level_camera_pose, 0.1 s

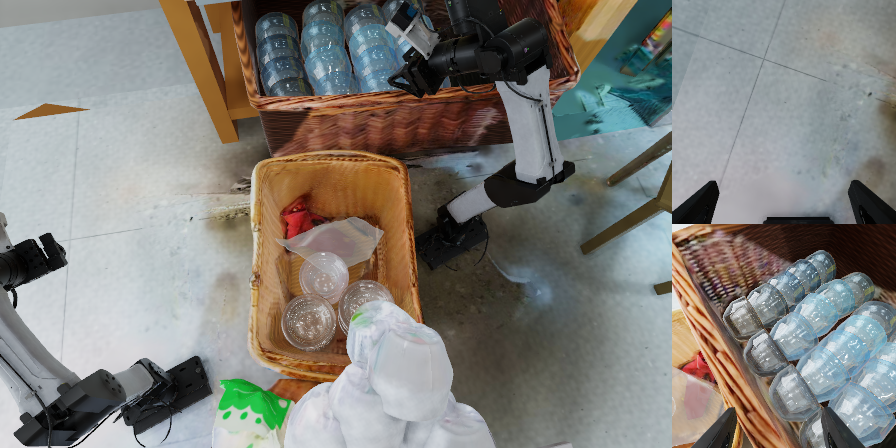R 125 636 582, -61 68 41, 51 -6 86, 61. L -569 770 238, -21 90 39, 87 -1 49, 95. Camera 1079, 0 92 38, 100 0 0
R531659396439568541551494586061 L358693310479590539587499549095

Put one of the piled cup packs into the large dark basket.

R527658386435567536546497589061
